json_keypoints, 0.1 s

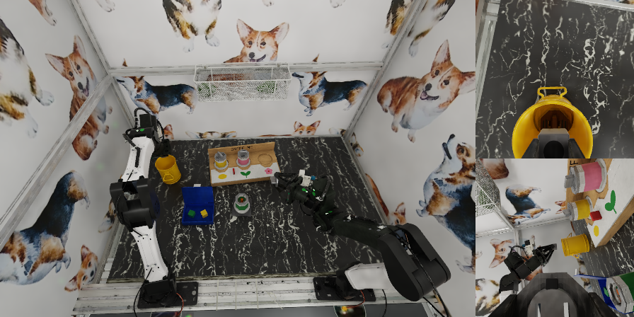R 344 -98 184, 70 70 -14, -19 0 -98, 53. L 518 383 168, 48 8 -87, 17 -99 1, 23. Camera -119 58 878, 64 -1 -77, -3 -100 -1
{"right": {"points": [260.1, -181.6, 201.0, 351.4, -97.7, 220.0, 337.1, -97.9, 148.1]}, "left": {"points": [460.6, 373.9, 272.9, 522.1, 361.9, 168.2, 514.9, 404.3, 168.0]}}

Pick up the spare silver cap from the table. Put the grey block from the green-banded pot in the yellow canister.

{"right": {"points": [262.5, -181.8, 201.1, 353.2, -98.8, 216.3, 342.4, -98.9, 155.5]}, "left": {"points": [463.3, 375.5, 240.3, 523.9, 369.0, 135.6, 518.9, 400.4, 135.7]}}
